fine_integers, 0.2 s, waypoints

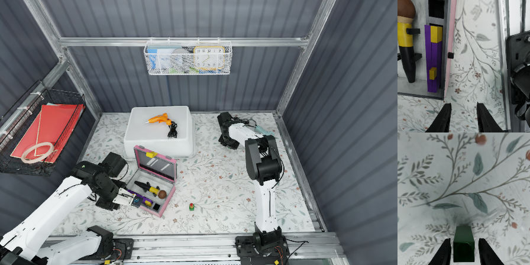R 474 -239 35, 33 -21 -92, -53 -85 1, 32. L 136 249 130, 2 -2 -100, -96 28 -2, 30. Camera -133 -60 867, 64 0 -77, -2 -100 -1
47352,-23867,3538,28530,-8142,5895,3159,13552,24860,13017,-18821,25096,-355,3011

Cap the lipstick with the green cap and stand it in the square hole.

47367,-23864,3570,28577,-8037,6032,1863,13549,24862,13007,-18820,25097,-352,3034
